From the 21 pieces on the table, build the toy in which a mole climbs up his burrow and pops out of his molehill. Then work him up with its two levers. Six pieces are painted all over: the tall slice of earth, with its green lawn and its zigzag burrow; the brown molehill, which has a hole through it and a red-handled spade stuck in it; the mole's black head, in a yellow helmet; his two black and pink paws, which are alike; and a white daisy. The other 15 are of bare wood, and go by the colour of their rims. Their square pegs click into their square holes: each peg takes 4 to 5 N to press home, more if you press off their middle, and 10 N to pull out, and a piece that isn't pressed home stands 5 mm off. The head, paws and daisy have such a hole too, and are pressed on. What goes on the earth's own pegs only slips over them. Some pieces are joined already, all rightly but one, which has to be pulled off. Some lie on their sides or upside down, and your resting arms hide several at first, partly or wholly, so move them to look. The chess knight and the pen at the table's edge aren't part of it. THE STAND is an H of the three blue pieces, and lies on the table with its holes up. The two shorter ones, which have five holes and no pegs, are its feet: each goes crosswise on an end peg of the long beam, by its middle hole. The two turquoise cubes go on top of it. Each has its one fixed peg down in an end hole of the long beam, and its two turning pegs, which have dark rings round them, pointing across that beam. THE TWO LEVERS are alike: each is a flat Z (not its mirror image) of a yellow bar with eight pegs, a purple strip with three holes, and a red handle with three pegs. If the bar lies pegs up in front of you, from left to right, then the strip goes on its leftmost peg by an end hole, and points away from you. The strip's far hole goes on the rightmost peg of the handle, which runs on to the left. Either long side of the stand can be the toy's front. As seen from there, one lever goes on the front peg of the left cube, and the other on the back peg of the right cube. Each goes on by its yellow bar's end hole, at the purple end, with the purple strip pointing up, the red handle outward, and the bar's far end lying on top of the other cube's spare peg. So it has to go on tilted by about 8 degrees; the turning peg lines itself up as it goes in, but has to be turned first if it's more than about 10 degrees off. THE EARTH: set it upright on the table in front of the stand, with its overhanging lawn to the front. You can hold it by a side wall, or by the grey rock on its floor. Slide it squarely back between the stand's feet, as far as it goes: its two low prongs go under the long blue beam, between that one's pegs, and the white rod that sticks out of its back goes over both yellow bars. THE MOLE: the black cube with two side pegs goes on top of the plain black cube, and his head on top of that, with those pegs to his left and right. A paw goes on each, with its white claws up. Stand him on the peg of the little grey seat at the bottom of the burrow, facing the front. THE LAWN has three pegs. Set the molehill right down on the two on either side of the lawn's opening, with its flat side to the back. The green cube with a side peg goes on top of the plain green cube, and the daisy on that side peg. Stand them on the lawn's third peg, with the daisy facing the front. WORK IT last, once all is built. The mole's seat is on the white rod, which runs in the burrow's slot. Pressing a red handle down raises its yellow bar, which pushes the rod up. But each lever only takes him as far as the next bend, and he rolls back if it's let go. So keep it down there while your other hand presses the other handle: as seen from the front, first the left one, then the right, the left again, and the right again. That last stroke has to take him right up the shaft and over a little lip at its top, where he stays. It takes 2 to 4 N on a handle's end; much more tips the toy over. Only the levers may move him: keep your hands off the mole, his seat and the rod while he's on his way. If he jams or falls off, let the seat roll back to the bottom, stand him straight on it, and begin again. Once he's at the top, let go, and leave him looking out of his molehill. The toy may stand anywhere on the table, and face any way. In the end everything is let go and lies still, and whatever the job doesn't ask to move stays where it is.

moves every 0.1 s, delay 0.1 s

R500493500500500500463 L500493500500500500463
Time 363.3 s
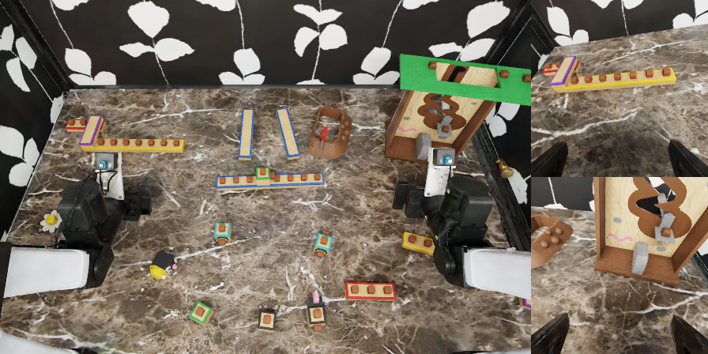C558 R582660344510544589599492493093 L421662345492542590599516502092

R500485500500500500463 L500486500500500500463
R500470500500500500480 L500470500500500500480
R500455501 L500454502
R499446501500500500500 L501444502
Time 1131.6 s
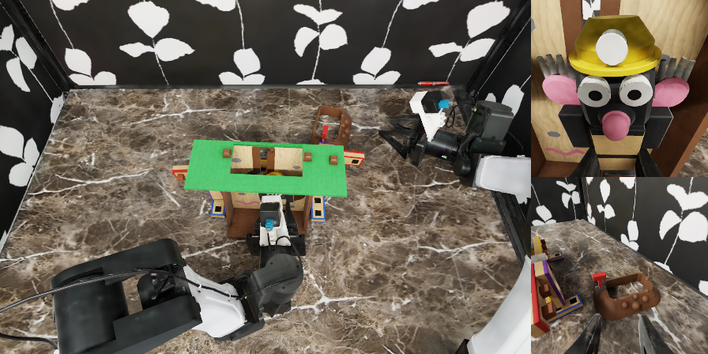C558 R562647369421521558559501581035 L504651325506508600599487495031

L502495501
L502495501
L502496501
L502496501
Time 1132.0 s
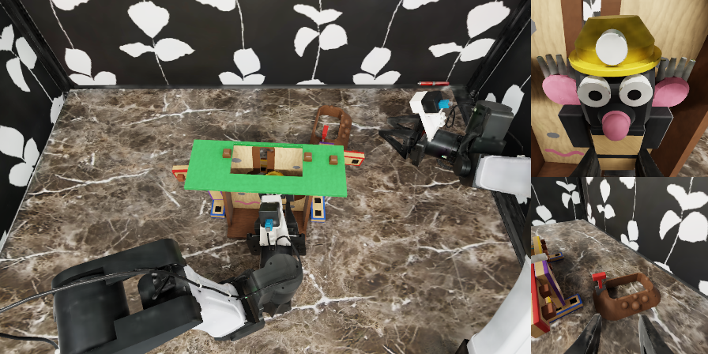C558 R562647369421521558559501581035 L504650325506507600599486495031

L502496501
L502496501
L502496501
L502496501
L502496501
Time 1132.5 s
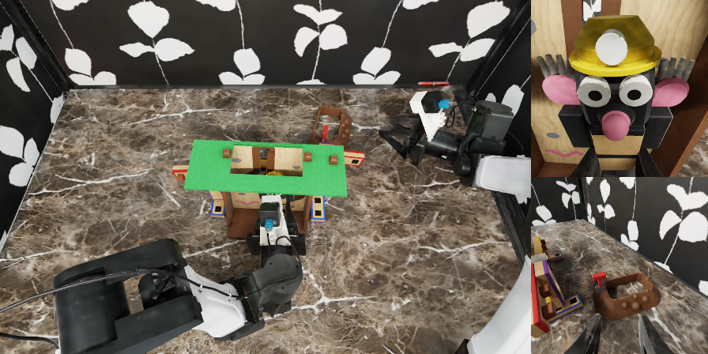C558 R562647369421521558559501581035 L504650325506507600599486495031

L501497501
L501498501
hold
hold
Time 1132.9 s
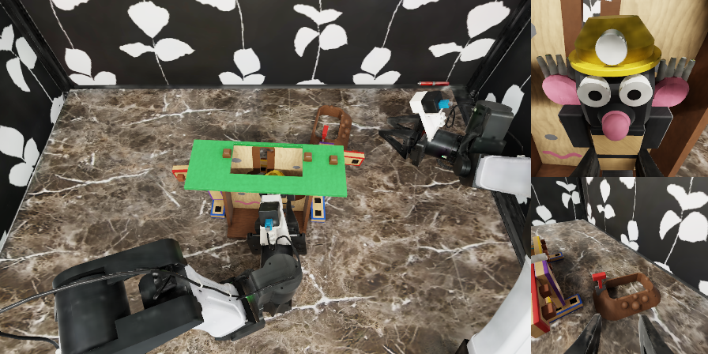C558 R562647369421521558559501581035 L505650325507506600599485494031

hold
L500502500
L499505500499501500490
L499508500
L499509500
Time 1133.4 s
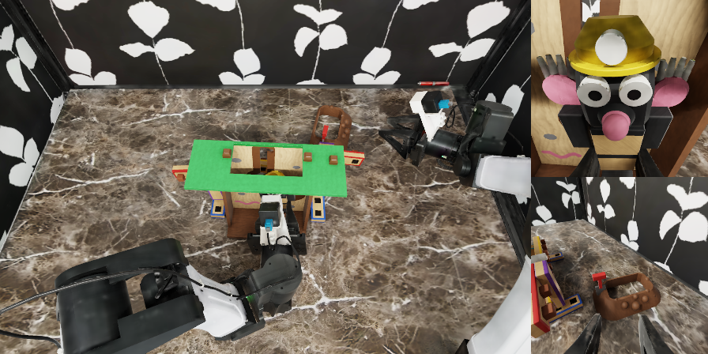C558 R562647369421521558559501581035 L505650325507506600599485494031

L499510499
L498509499
L498508499
L498506499
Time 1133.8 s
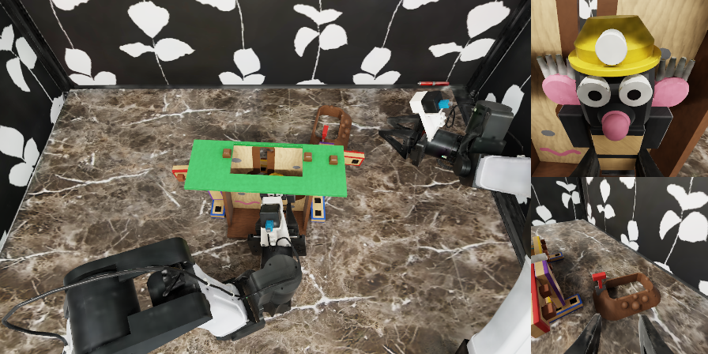C558 R562647369421521558559501581035 L505652325507507600599485494031

L498505499
L498502499
L498502499
L498502499
L498502499
L498502499
L498502499
L498502499
L498502499
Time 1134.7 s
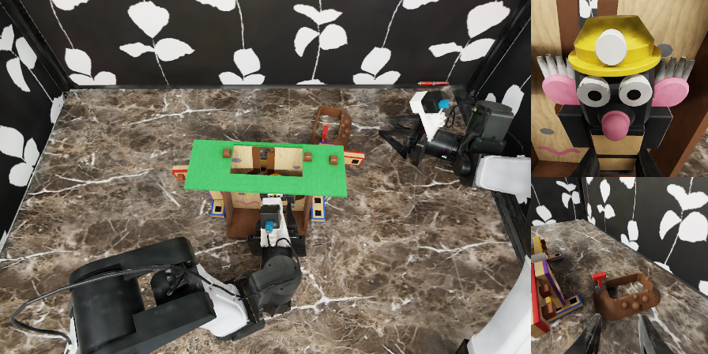C558 R562647369421521558559501581035 L505653325508506600599485493031

L498502499
L498502499
L498502498
L499502499
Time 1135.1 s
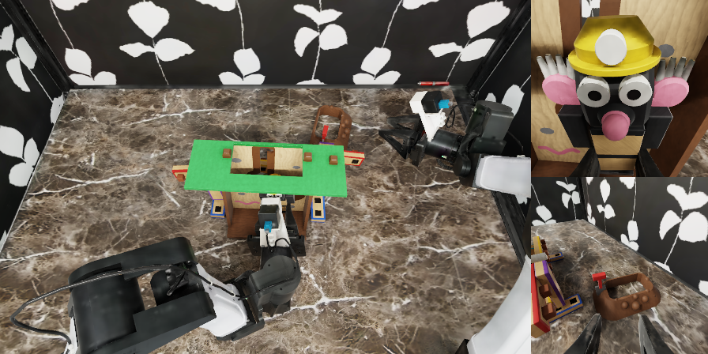C558 R562647369421521558559501581035 L505653325508506599598484493031

L499502499
L499502499
L500502499
L505502499499503500490
L510502500499504500490
L510502500499504500490
L508502500499503501490
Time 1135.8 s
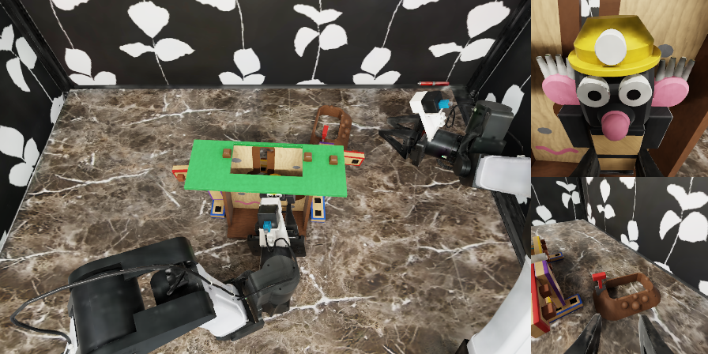C558 R562647369421521558559501581035 L505653325509506599598483492031

L507502500
L504502502500501501490
L501502503500499502490
L499502504
L499500504
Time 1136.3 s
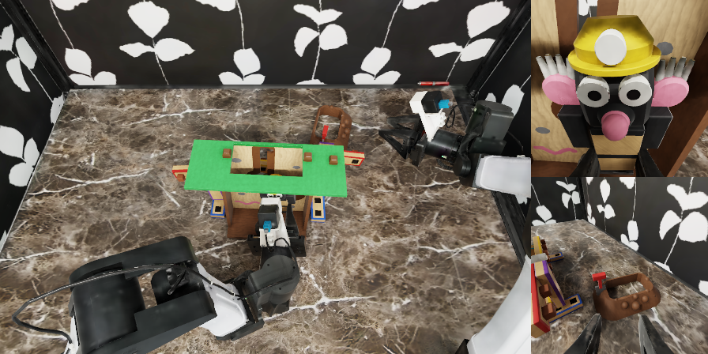C558 R562647369421521558559501581035 L506654326510507599598483492031

L499500503
L502500502
L504500501500501501490
L502499501500500501490
L499499502500498501490
L499499502
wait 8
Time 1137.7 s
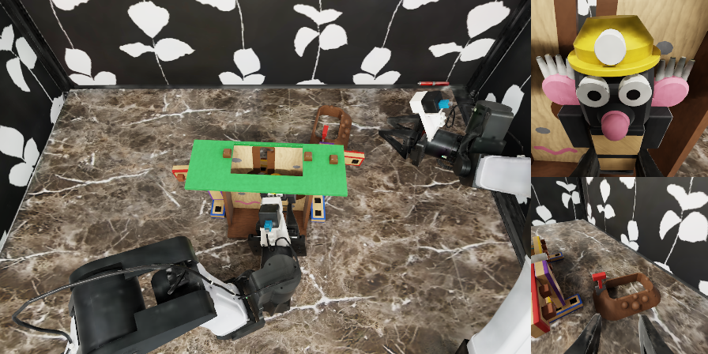C558 R562647369421521558559501581035 L506654326509507599598483492031

hold
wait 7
L500502500498500502490
L501505501496500505490
L501505501493500508490
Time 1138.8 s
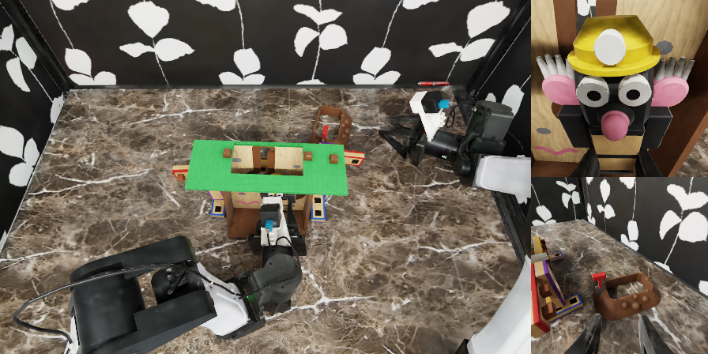C558 R562647369421521558559501581035 L506654326508507599599484493031

L500506500491500510490
L499507500490501511490
L499508499490501511490
L499508499491501509490
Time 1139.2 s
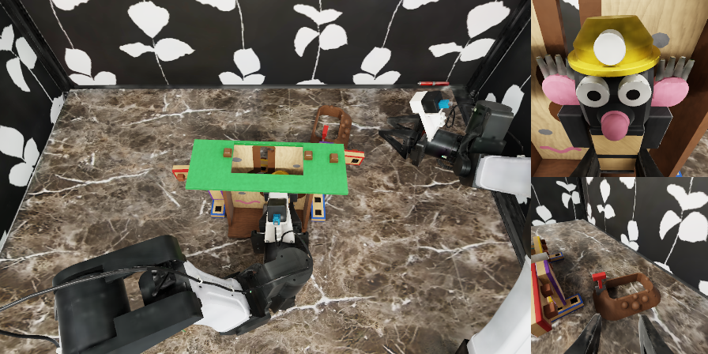C558 R562647369421521558559501581035 L506654327506514599600493495031

L500507499492502507490
L499506498495502504490
L499505498497502501490
L499504498
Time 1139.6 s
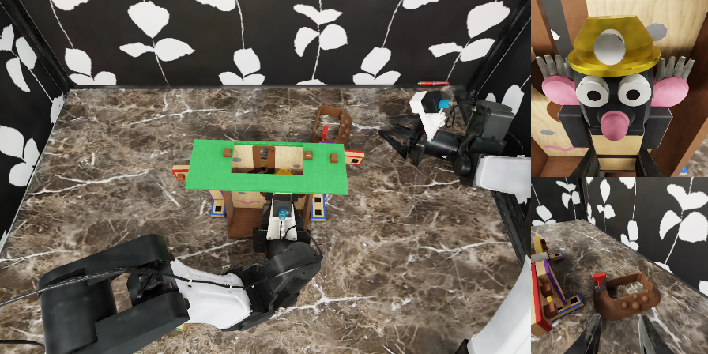C558 R562647369421521558559501581035 L506655327505519598600498495031

L499504498
L499504498
L499504498
L499504498
L499504498
L499504498
L499504498
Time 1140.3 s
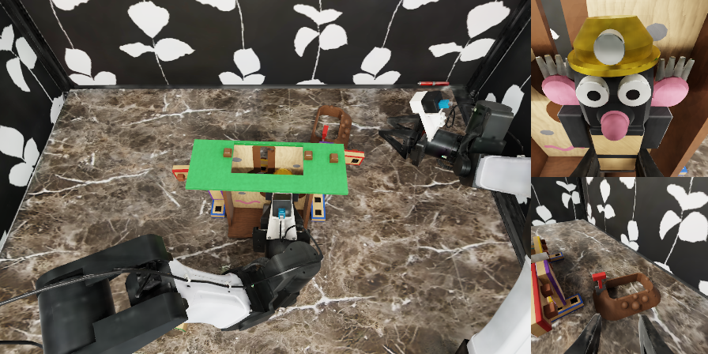C558 R562647369421521558559501581035 L506655327506520598600498495031

L499504498
L499504498
L499504498
L499504498
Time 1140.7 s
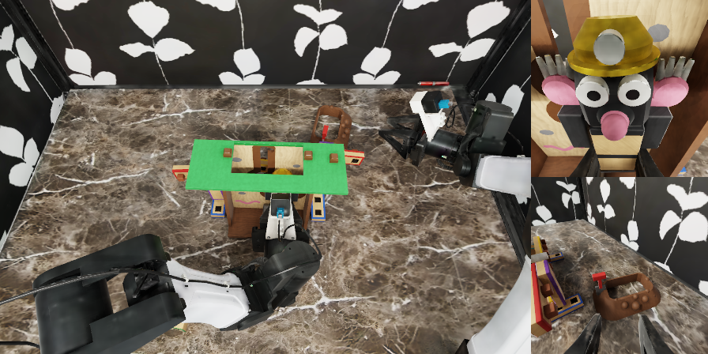C558 R562647369421521558559501581035 L506655327507520598600497494031

L499504498
L499504498
L499504498
L500504498
L500504498
L500504498
L500504498
L500505499499499503490
L500505500499498503490
L500504501496498503490
L500503501494498503490
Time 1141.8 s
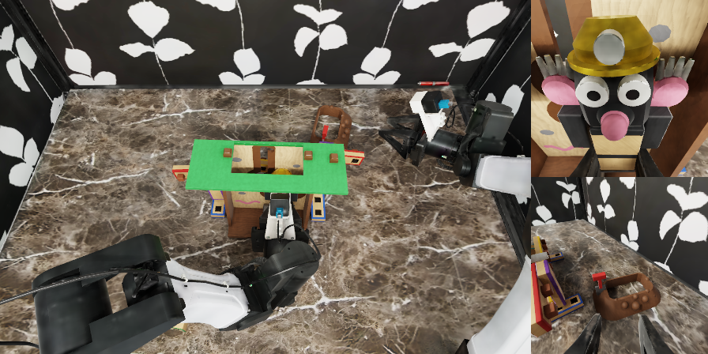C558 R562647369421521558559501581035 L506654327507520598600497494031

L500504500497499506490
L501504500502499508490
L501504499506499504490
L499505499508499500490
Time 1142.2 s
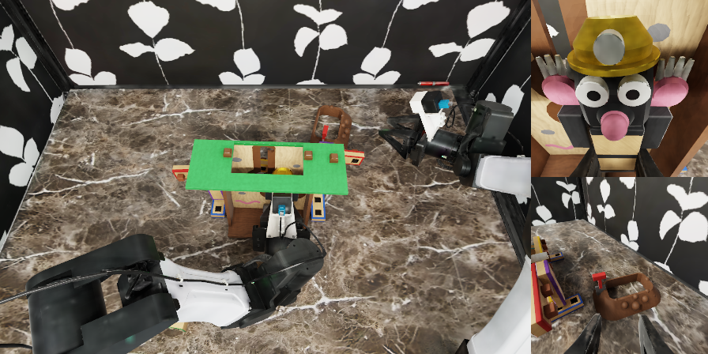C558 R562647369421521558559501581035 L506654327505522597600499495031

L497504500504499497490
L498504501498499495490
L499504501497499499490
L500504501497499503490
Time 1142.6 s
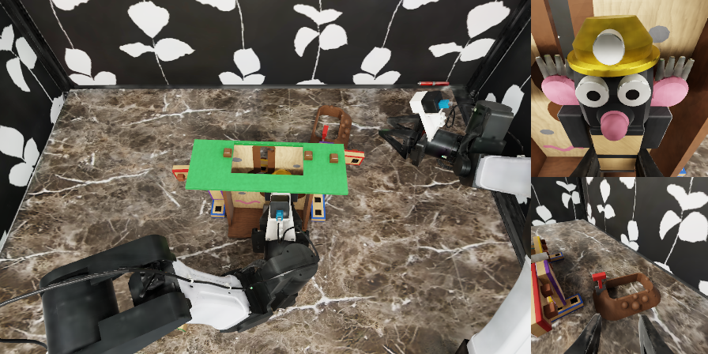C558 R562647369421521558559501581035 L506654327506518598600495495031

L501504501498499505490
L501504500498499505490
L500504500499499504490
L500504500499499503490
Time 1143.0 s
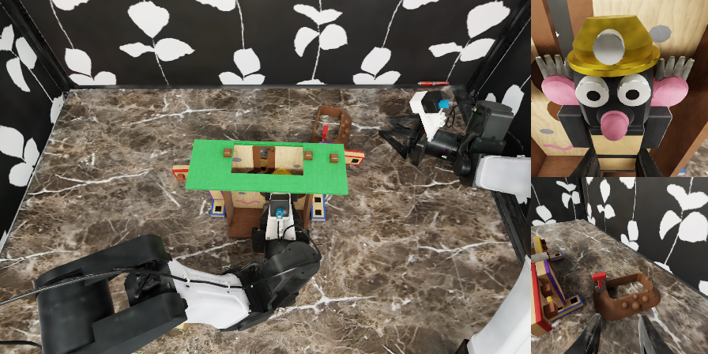C558 R562647369421521558559501581035 L506655327506519598600496495031

L500503500499499503490
L500503500499499503490
L500504500499499503490
L500504501499499503490
L500504500499499503490
L500504500499499503490
L500503500499499503490
L500503500499499503490
L500503500499499503490
R496500501500497500516 L499502500499499503527
R491500502500495499516 L498502500499499503527
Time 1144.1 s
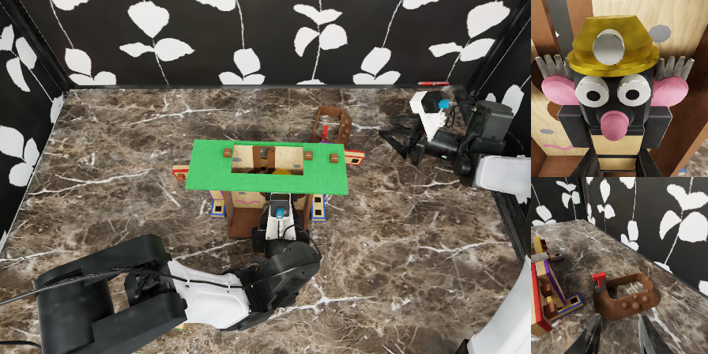C558 R562647369421521558559501581038 L506655327506520598600496495032

R483499505499490499509 L499501500499499503524
R475501507498486499500 L502492502502499497500
R469506507497482500500 L505488503503499494500
R465512505495479501500 L506486504504499493500
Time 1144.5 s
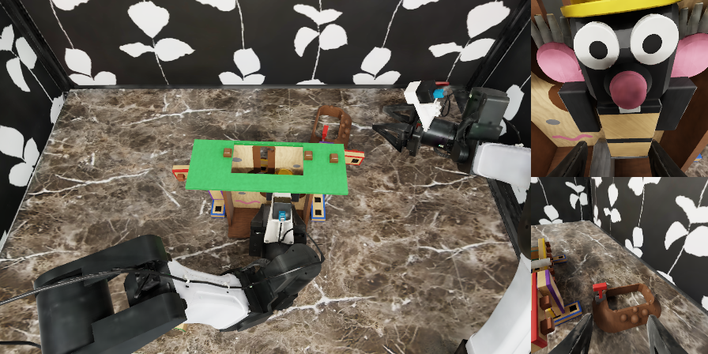C558 R557643372417521551552496585050 L504659326504525597600506495056

R465516503494479502500 L505485495504499493500
R465515501494480502500 L505484487505499492500
R471520497493485503500 L503484474505499492500
R476524496493490503500 L503479463505498491500
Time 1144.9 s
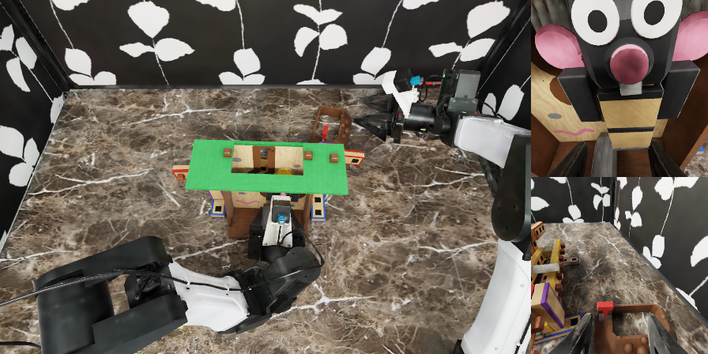C558 R547643377409521535535495594050 L503661323504526596600508494056

R485524494493494503500 L504474469506497490500
R490521497495496502500 L498470471504496489500
R493516499496497502500 L491472471502495490500
R495512499497498502500 L483472472499496492500
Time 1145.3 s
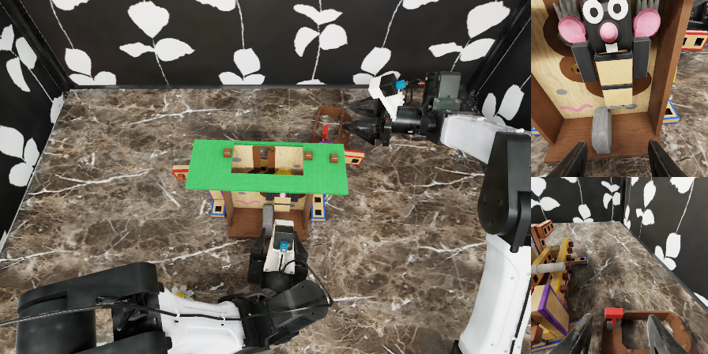C558 R542647376407522529529499596050 L504660312507527596599507491056

R496510499498498502500 L480471474496496493500
R497509499498498501500 L471473479494497495500
R498509499497498501500 L464475481492497496500
R498509498497498502500 L473482486494498497500
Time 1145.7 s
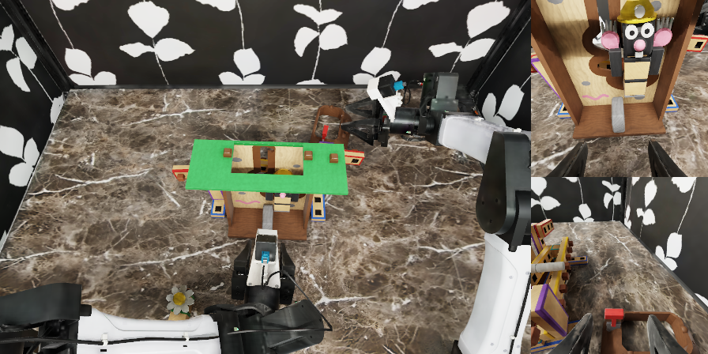C558 R541648376407522529529498596050 L496653303506533594600504492056

R498510498497498502500 L474485488492500497500
R497511498497499502500 L471487489491501498500
R498511498497499502500 L473486490491501497500
R498511497496499502500 L471483493491501496500
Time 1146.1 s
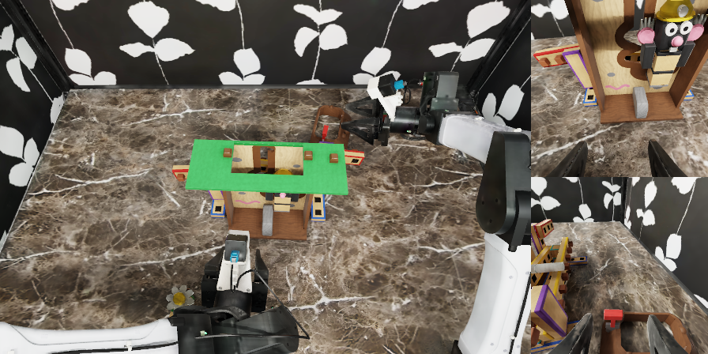C558 R541647376407521529529497596050 L485650299505542591600505492056

R498512496495498501500 L469485495491501497500
R497513496495498501500 L472489498492501498500
R498512496495498501500 L471487500492501498500
R498511497496499502500 L470488502491502498500
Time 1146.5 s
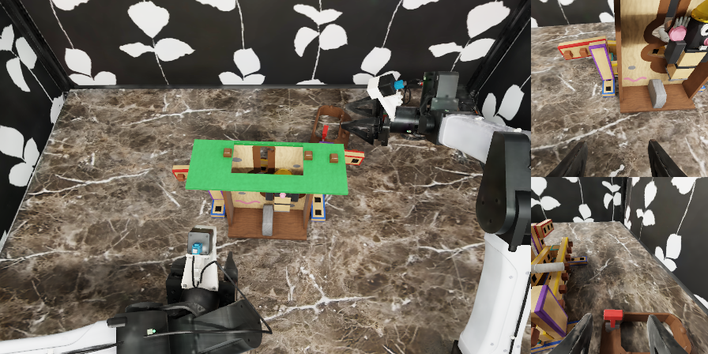C558 R541647376407521529529498596050 L474646297506551586600503491056

R498511498496499502500 L472489503492503499500
R498511498497499502500 L471488505492504499500
R498511497496499502500 L471489506491505500500
R497512497496498501500 L477490506493505500500
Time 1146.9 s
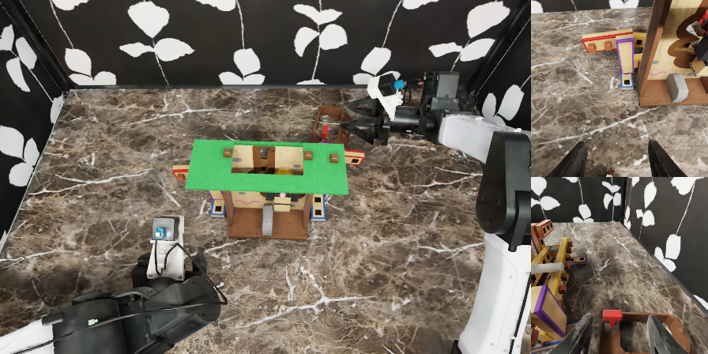C558 R541647376407521529529497596050 L461644298505560580600502493056

R497512496495498501500 L480490507494507500500
R497513496495498501500 L481490508493508500500
R498512497496499502500 L479490513493507499500
R498511498496499502500 L482488514494509499500
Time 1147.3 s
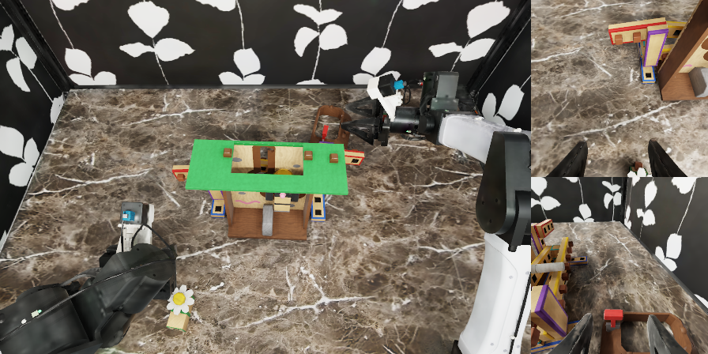C558 R541647376407522528529498596050 L449645300502569573600503494056

R498511498496499502500 L488484516496511498500
R498512497496499501500 L491481519498511497500
R498512497496498501500 L491477525499512496500
R498512497496498501500 L490478530499512496500
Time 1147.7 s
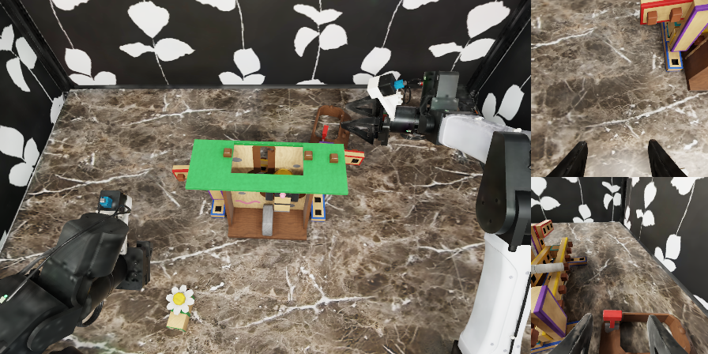C558 R541647376407521529529497596050 L438647301501579562600503494056

R498512497496499502500 L492480534499512497500
R498511497496499502500 L496481534501512498500
R498511498496499502500 L499480533504512498500
R498512497496498501500 L499478531507510499500
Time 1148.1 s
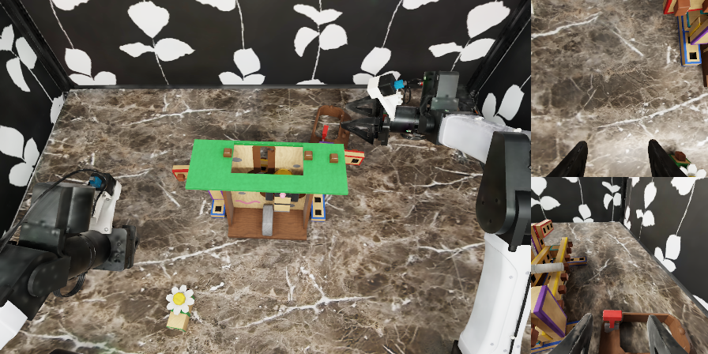C558 R541647376407521529529497596050 L432650306504587549600501491056

R498512496495498501500 L499477531508508499500
R498512496495498501500 L500477531509507499500
R498511497496499502500 L500478531509505500500
R498510498496499502500 L499479530510504500500
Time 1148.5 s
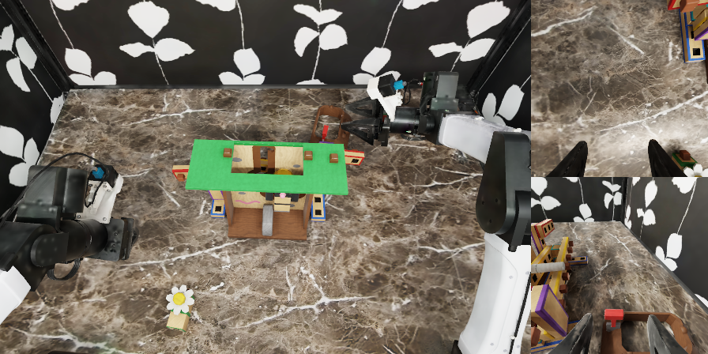C558 R541647376407522528529498596050 L431651309507590544599499486056

R498510498497499502500 L499478530510504500500
R498511497496499502500 L498478530510503500500
R498512497496499502500 L498478530510503500500
R498512497496499501500 L500477528511503500500
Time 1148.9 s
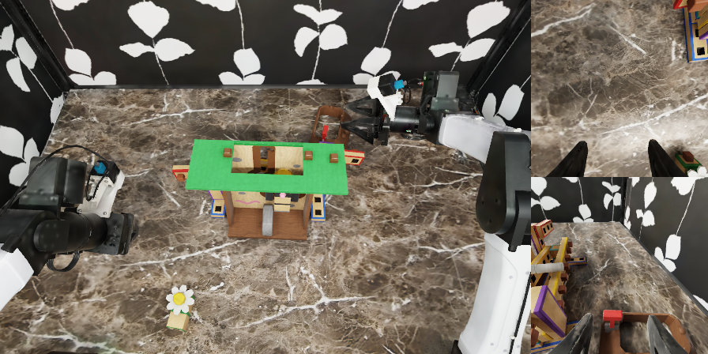C558 R541647376407521529529497596050 L430652311508591540599499485056

R498512496496498501500 L500477525512502500500
R498513496495498501500 L501477524512502500500
R498512496495499502500 L501477524512502500500
R498512497495499502500 L501477524512502500500
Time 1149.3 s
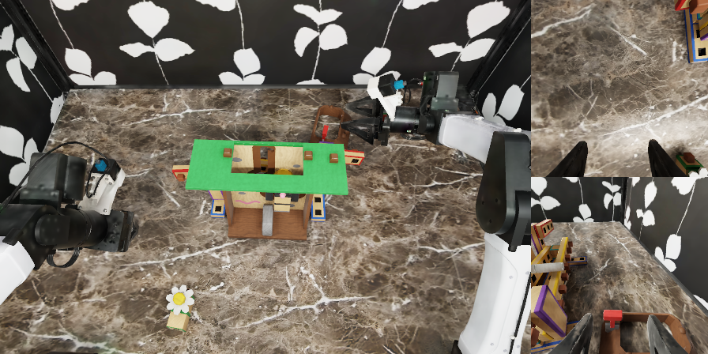C558 R541647376407521529529497596050 L430652312508591540599499484056

R498511497496499502500 L501477524512502500500
R498512497496499501500 L501476524512502500500
R498512497496498501500 L501476524512502500500
R498512497496498501500 L500479521511501500500
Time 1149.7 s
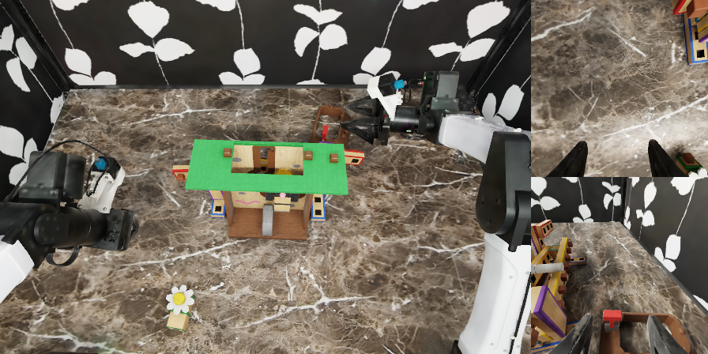C558 R541647376407521529529497596050 L430651313508591541599499483056

R498512497496499502500 L500484518510501500500
R498511497496499502500 L500485517510501500500
R498511497496499502500 L500485517509501500500
R498512497495499501500 L500485517509501500500
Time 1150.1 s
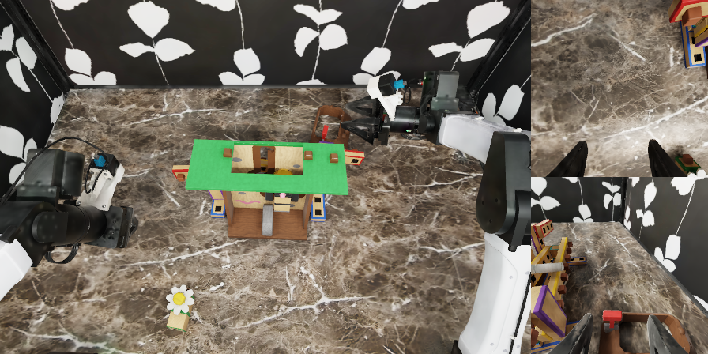C558 R541647376407521529529497596050 L430650313508591542599499483056

R498512496495498501500 L500485517509501500500
R498513496495498501500 L500485517509501500500
R498512497496499502500 L500485517509501500500
R498511498496499502500 L500486516509501500500
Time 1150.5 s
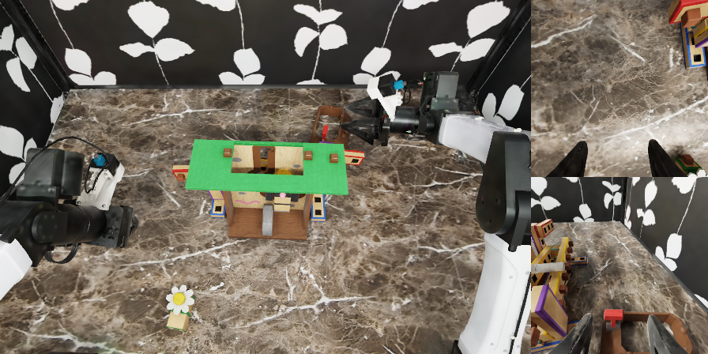C558 R541647376407522528529498596050 L430649314508590543599499483056

R498511498497499502500 L500489513507500500500
R498512497496499501500 L500493508505500500500
R498512497496498501500 L500495505503500500500
R498512496495498501500 L500496504
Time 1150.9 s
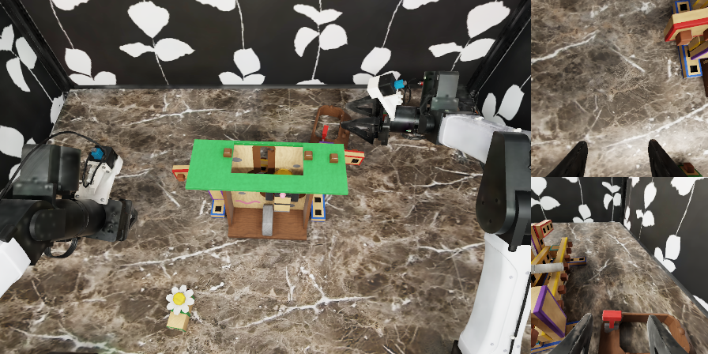C558 R541647376407521529529497596050 L430647317508588547598500482056

R498512496495499502500 L500496504
R498511497496499502500 L500496503
R498511498496499502500 L500496503
R498512497496499501500 L500496503
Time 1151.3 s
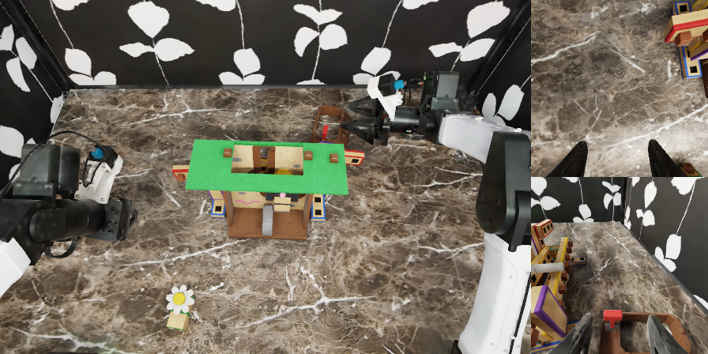C558 R541647376407521529529497596050 L430647317508588547598500482056

R498512497496499501500 L500496503
R498512497496499501500 L500496503
R498512497496499501500 L500496503
R498512497496498501500 L500496503
R498512497496498501500 L500497503
R498511497496499502500 L500498502
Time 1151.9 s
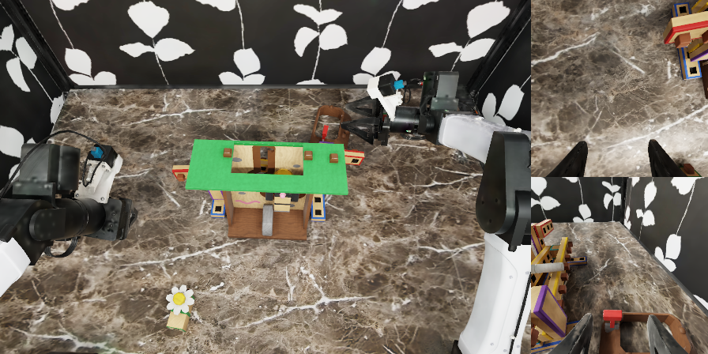C558 R541648376407521529529498596050 L430647317508587548598500482056

R498508497497499502500 L500498501
R498506498497499502500
R498507497497499501500
R498508496497498501500
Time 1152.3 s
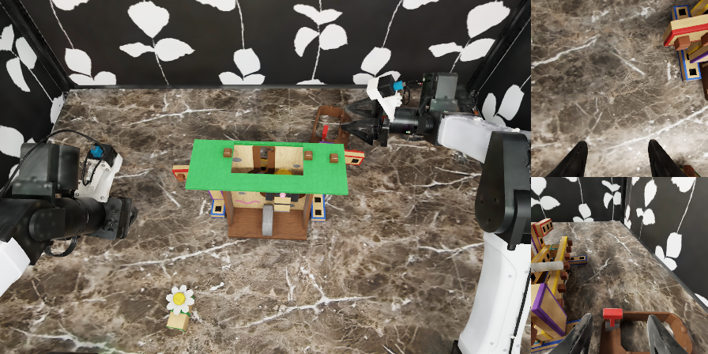C558 R541648376407521529529498596050 L430647317508587548598500482056

R498508496497498501500
R498508497497499501500
R498507497497499502500
R498507497497499502500
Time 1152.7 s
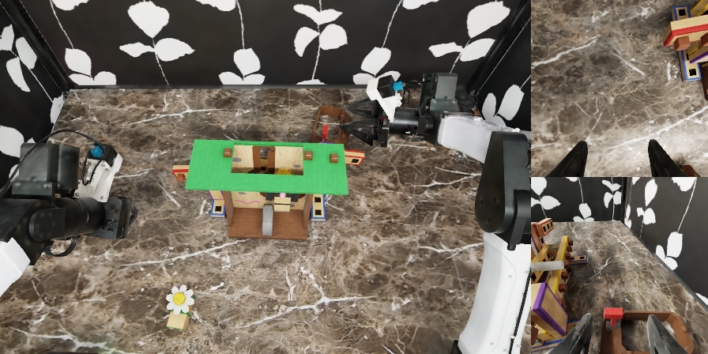C558 R541648376407522528529498596050 L430647317508587548598500482056

R498507497497499501500
R498507497497499501500
R498507497497499501500
R493513497497498501500
R488517498497498501500
R482524500497497501500
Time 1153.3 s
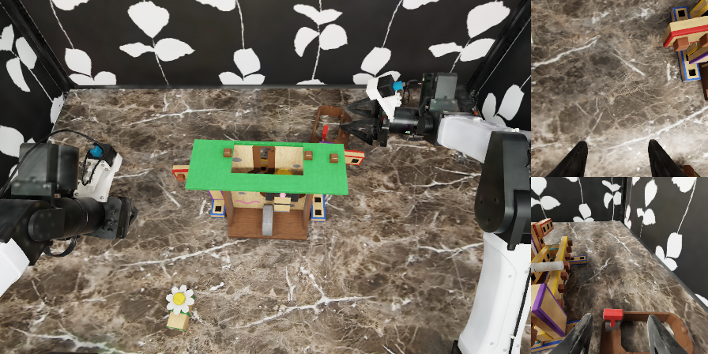C558 R541648376406521528528498596050 L430646317508587549598500482056

R481529501496498501500
R485527502496499501500
R490523503497500500500
R493520503
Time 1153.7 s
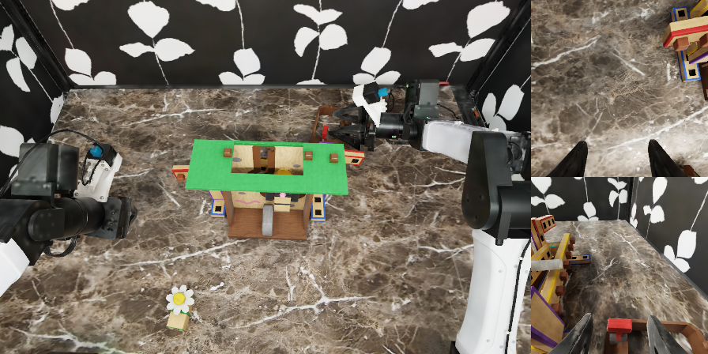C558 R535654376405521524525499597050 L430646317508587549598500482056

R493519504
R494519503497502500500
R494519503497502500500
R495519502497502500500
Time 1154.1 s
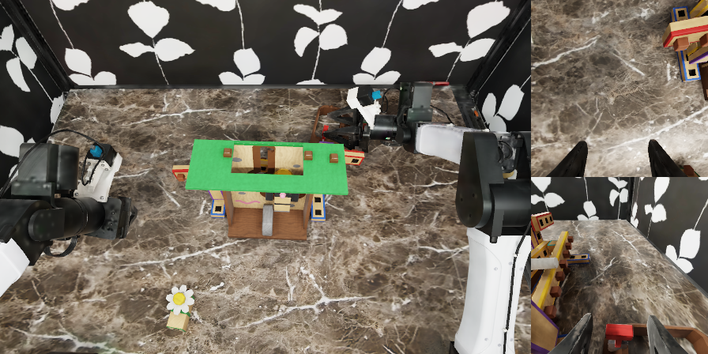C558 R533656377405520524524499597050 L430646317508587549598500482056

R496520502497502499500
R497520501497501499500
R497519501496501499500
R497518501497501499500
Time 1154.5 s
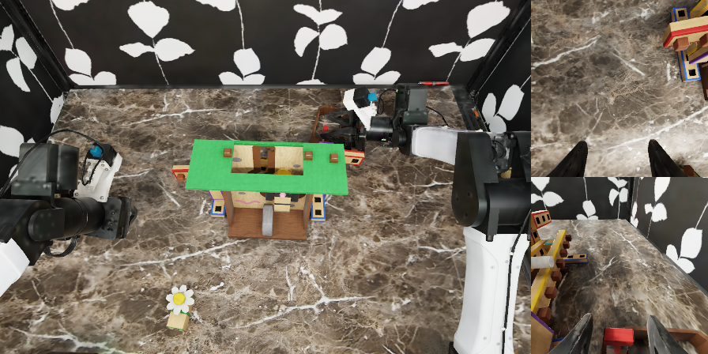C558 R531658378405520524524499597050 L430646317508587549598500482056

R498514501497502499500
R499512502
R500511501
R500511501
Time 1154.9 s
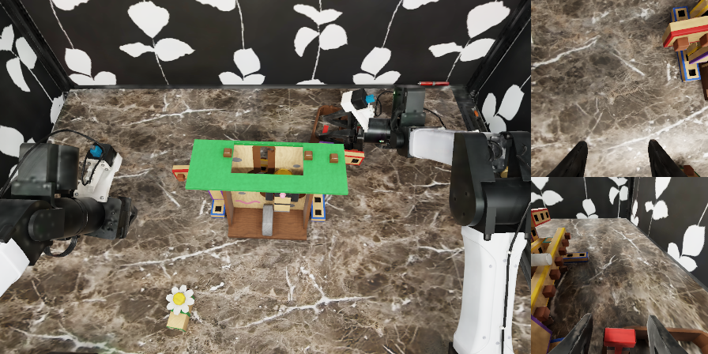C558 R531659378405520524525499597050 L430646317508587549598500482056

R500512500
R500512500497501499500
R500512500
R500512500
R500512500
R500512500497501499500
R500512500497501499500
R500512500497501499500
R500512500497501499500
R501511500497501499500
R501510499497501499500
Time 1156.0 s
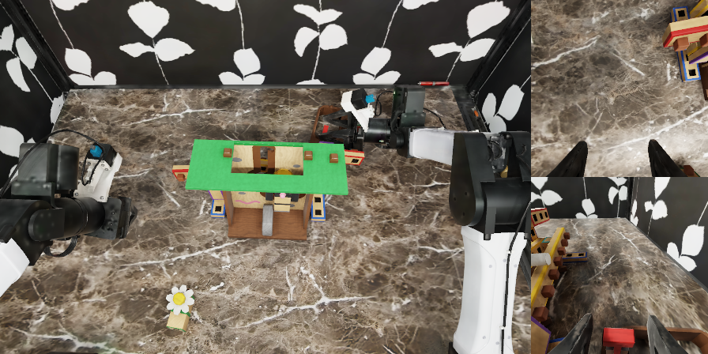C558 R531659378405520525525499597050 L430646317508587549598500482056

R501507499
R501504500
R500504500
R500504500
R500504500
R500504500
R500504500
R500503500
R500503499
